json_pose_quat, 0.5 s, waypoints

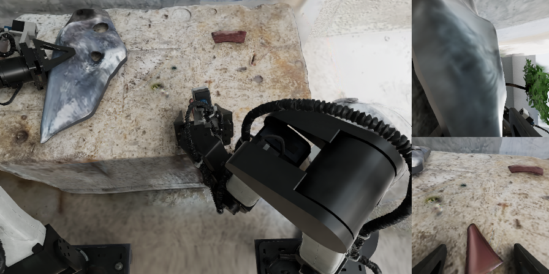R 319 -20 12, 89 16 -42, 18 -98 0, 78. L 445 276 44, 45 -85 -29, -3 -33 94, 59. Camera 40 -20 617, 34 -2 -94, -3 -100 1
{"right": {"position": [0.319, -0.020, 0.012], "rotation": [0.050, -0.838, -0.075, -0.538], "gripper": 0.078}, "left": {"position": [0.445, 0.276, 0.044], "rotation": [0.565, 0.793, 0.121, 0.195], "gripper": 0.059}}

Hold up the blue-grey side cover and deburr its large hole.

{"right": {"position": [0.316, -0.020, 0.007], "rotation": [0.048, -0.843, -0.079, -0.530], "gripper": 0.073}, "left": {"position": [0.446, 0.276, 0.046], "rotation": [0.564, 0.794, 0.116, 0.198], "gripper": 0.058}}
